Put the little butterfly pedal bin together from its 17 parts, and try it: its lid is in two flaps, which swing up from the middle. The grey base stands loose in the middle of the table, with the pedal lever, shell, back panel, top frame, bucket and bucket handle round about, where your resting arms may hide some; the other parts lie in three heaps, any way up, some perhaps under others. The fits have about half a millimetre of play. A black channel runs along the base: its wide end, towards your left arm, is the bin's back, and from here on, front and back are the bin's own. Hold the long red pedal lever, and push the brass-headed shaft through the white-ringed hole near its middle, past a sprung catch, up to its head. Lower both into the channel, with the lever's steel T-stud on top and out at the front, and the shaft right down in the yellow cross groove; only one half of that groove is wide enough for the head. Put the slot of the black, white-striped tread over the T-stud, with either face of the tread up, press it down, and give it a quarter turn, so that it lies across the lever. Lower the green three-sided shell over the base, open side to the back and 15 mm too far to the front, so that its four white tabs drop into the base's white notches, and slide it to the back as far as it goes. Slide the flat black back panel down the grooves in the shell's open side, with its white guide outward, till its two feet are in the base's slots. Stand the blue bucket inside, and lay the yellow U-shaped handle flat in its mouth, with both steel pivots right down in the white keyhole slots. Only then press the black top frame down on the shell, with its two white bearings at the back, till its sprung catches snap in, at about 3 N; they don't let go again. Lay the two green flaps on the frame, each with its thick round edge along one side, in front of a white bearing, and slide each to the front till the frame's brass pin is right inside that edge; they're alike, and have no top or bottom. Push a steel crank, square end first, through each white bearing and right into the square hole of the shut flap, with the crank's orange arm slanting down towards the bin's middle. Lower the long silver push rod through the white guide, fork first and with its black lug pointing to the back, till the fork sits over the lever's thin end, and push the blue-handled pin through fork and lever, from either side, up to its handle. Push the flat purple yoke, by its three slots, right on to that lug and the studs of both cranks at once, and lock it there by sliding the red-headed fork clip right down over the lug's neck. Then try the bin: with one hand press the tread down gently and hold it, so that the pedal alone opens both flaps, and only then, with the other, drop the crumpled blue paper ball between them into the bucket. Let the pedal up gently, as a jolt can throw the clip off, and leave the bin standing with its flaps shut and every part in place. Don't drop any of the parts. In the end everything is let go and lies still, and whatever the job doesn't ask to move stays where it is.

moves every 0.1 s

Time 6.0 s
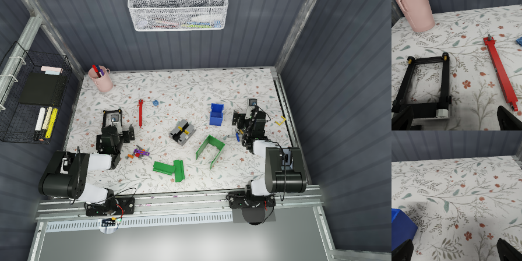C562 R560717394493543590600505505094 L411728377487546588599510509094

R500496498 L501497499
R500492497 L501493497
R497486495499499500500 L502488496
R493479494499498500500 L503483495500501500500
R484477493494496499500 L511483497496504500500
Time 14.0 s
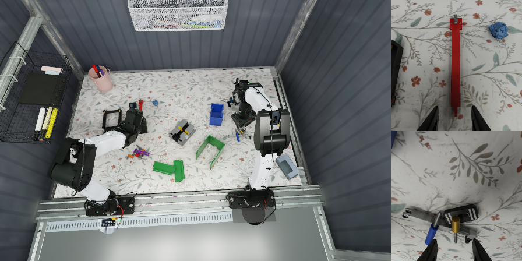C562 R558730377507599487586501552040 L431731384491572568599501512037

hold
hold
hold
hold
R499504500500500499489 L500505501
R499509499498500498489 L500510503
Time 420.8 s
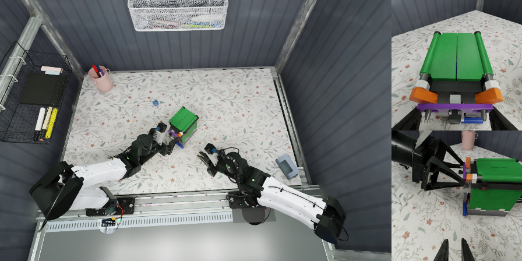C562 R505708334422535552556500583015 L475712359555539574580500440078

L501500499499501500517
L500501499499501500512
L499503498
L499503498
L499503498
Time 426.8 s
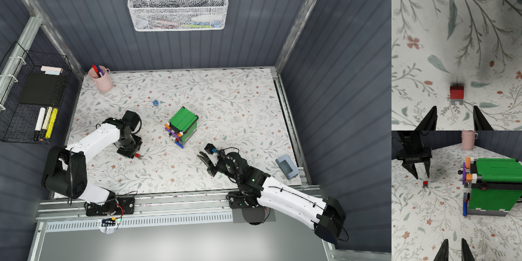C562 R505708334422535552556500583015 L432733343503600497538501592040

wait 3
L502503501
L502507501
L503510502
L503512504
L503510506
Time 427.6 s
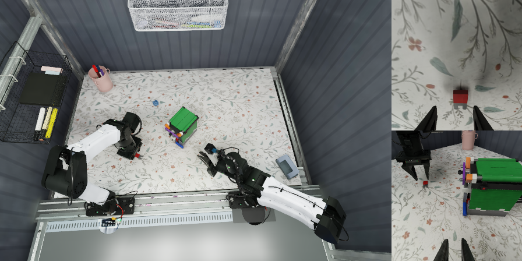C562 R505708334422535552556500583015 L431735342502600496538502592040

L503510506
L503510506
L503512506
L503511505
L503510505
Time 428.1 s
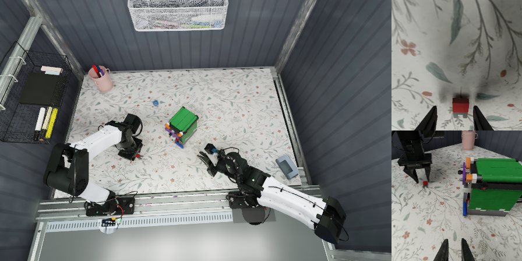C562 R505708334422535552556500583015 L432738342502600496538502592040

L503509506
L503508505
L503506505
L503504505
L503503505
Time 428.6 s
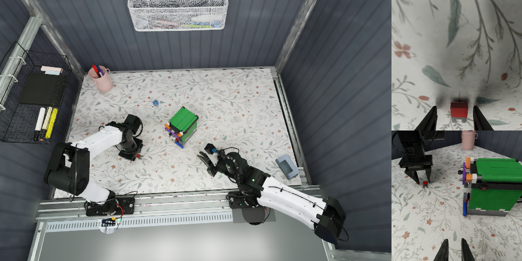C562 R505708334422535552556500583015 L432739342502600497538502592040

L503503504
L503503504
L502503504
L502502503
L501501502
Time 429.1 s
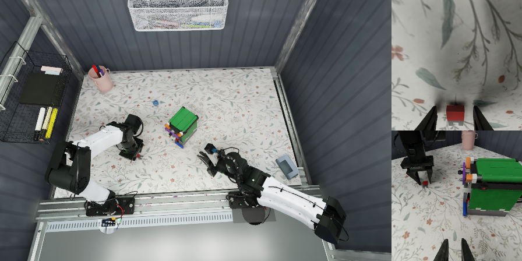C562 R505708334422535552556500583015 L432740343503600498538501592040

hold
hold
hold
hold
L500500499500500500471
L500500499500500500471
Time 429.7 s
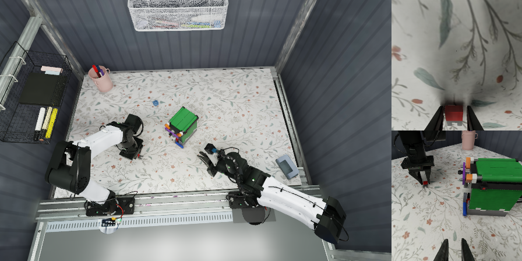C562 R505708334422535552556500583015 L432740343503600498538501592026

L500500499500500500485
L500500499500500500494
L500500499500500500494
L500500499500501500494
L499490500500500500504
L498481500
L501473501503504500500
L505466503507509498500
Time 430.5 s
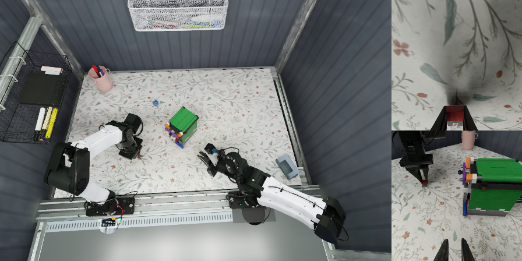C562 R505708334422535552556500583015 L432738343502600497538502592018

L508467504512515497500
L509472504514519497500
L509476504515521498500
L508481502515522499500
L509482504517522499500
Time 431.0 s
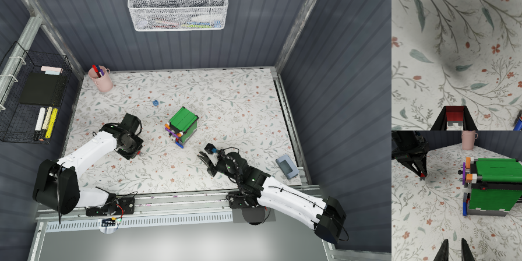C562 R505708334422535552556500583015 L436729343507599512555486582018

L509481506518522498500
L510479508520522498500
L511478508520522499500
L512478508521523499500
L512477508522522499500
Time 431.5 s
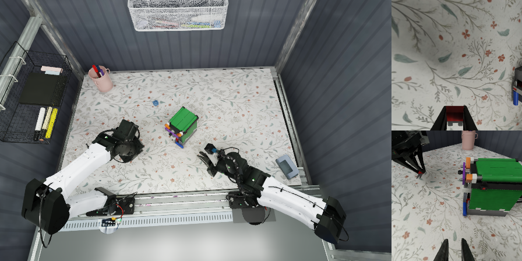C562 R505708334422535552556500583015 L439722342514594530576470558018

L512477508522522500500
L513476509523521500500
L514475510523521500500
L514475510524521500500
L516475513525520500500
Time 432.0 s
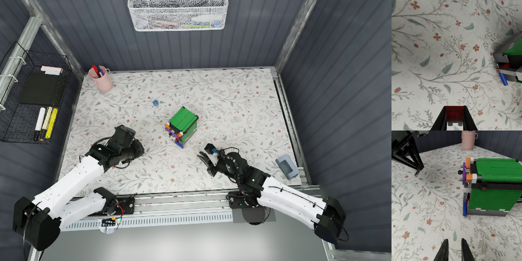C562 R505708334422535552556500583015 L443717342523586546587461530018

L518475515526520500500
L522476520526519500500
L524476523527519500500
L528475526528518500500
L530474528530518499500
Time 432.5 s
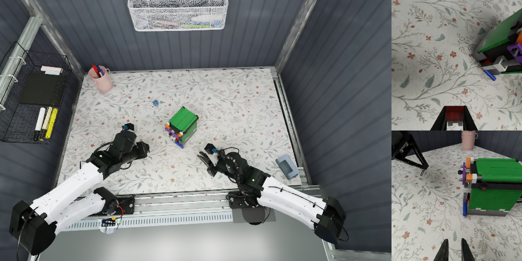C562 R505708334422535552556500583015 L449715345533575557592460499018

L532472528531518499500
L532471528531517499500
L532468526532516498500
L532465525533515498500
L531463522534515498500
